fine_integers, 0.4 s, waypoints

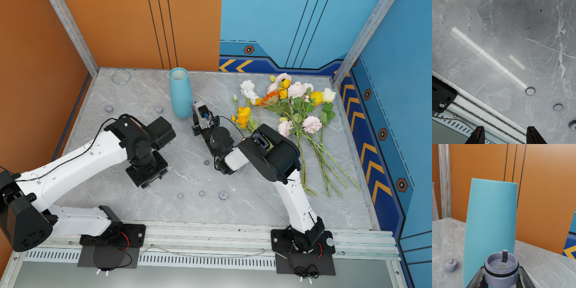R 426 60 138, 87 47 16, 45 -88 12, 25. L 141 173 130, -4 -3 -100, 67 -74 -1, 37. Camera -139 -12 837, 51 0 -86, 3 -100 2
42570,6035,13770,-17902,-5655,-21602,2533,14121,17305,13045,29218,11250,-702,3717

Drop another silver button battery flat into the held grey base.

42570,6186,13663,-17858,-5765,-21468,0,11285,14580,9461,28664,11918,-294,3816
